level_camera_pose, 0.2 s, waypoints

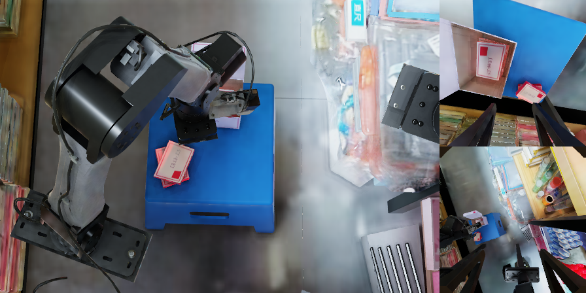R 263 676 209, 16 89 43, 94 0 -35, 92. L -41 1076 303, -2 100 1, 20 2 -98, 60. Camera 1459, 1 97 23, 100 -1 0
R566669302516589543594500465092 L490769326498600501520502402060

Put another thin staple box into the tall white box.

L488767321507599511557505418078
